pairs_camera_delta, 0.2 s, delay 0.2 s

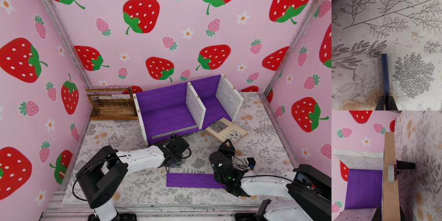R 288 151 787, 40 -59 70, 11 79 60, 15. L 34 246 847, 15 32 94, 98 9 -19, 5. Camera 836, -3 -64 -77

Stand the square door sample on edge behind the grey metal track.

R: position x=-15 y=+11 z=-47 rotation rx=-7.8 ry=-13.8 rz=-11.2 grip=-15 | L: position x=+5 y=-3 z=-8 rotation rx=+1.7 ry=+15.8 rz=+17.7 grip=-5
